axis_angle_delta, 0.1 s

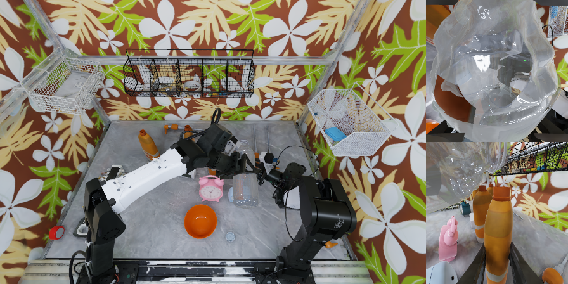R 376 -207 139, 56 83 -3, 83 -56 0, 35. L 275 -170 233, -2 -78 -62, -19 -60 77, 73. Camera -44 -58 800, 63 0 -78, 0 -100 0

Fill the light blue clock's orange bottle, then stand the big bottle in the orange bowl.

right position: 0.0 0.0 0.0; gripper: 1.5
left position: 1.7 -0.1 -2.6; rotation: 0.14 -0.99 -0.07 16.7; gripper: 6.1
